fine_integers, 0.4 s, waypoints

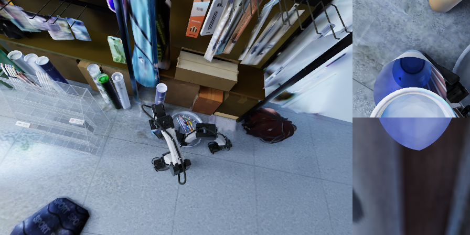R 256 253 90, 71 70 -7, 70 -71 4, 64. L 234 256 270, 37 4 -93, 9 -100 0, 66. Camera -112 366 1193, 35 -24 -91, -29 -95 14
25555,25341,9034,-18376,-7884,-17317,6403,23356,25574,26970,-30624,-1454,-5984,6634

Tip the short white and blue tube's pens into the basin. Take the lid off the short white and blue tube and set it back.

25557,25336,9000,-18376,-7876,-17313,4460,24513,25900,25754,-30637,-1421,-5977,6090
